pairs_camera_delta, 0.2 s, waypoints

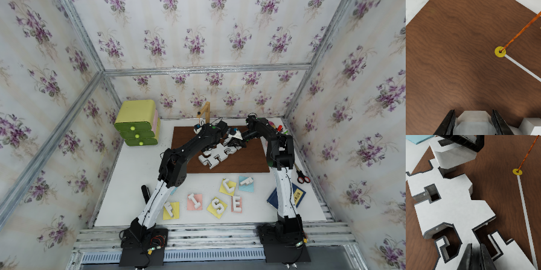R 161 58 1007, -80 44 40, -11 -78 62, 7. L -1 59 967, -31 21 93, 80 -47 37, 41. Camera 866, -2 -64 -77

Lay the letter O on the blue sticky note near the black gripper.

R: position x=+2 y=+5 z=+2 rotation rx=-1.2 ry=+0.5 rz=-0.3 grip=+1 | L: position x=+0 y=+0 z=+2 rotation rx=-0.1 ry=-0.2 rz=+0.2 grip=-6
